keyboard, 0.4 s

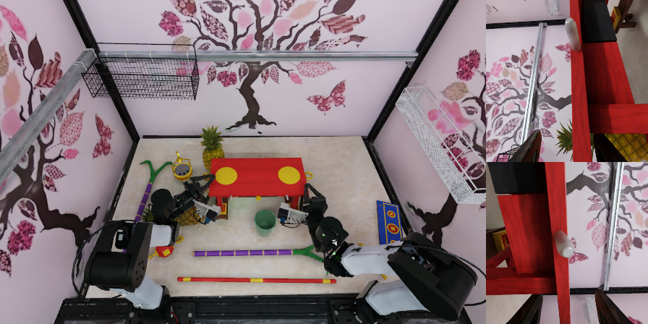R 213 701 446, -12 -1 99, 2 -100 -1, 54. L -101 694 479, 76 -4 65, 0 100 7, 53. Camera 880, 0 77 63, 100 0 0

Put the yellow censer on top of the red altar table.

R> d16 s4 L> a11 f1 s11
